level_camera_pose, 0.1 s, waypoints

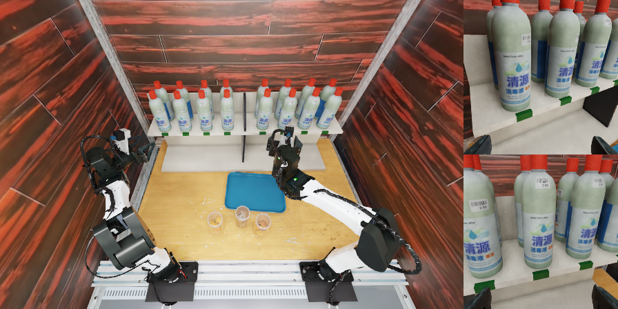R 211 547 533, 26 2 96, 96 -2 -26, 80. L -360 559 525, 49 1 87, 87 -3 -49, 81. Camera 902, -1 78 63, 100 1 0
R553637383526502596596498474080 L410640381549501587587497451081

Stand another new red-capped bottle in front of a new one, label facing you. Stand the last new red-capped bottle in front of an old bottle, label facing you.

R553637383528501596596498472081 L410639381550501587587497450081
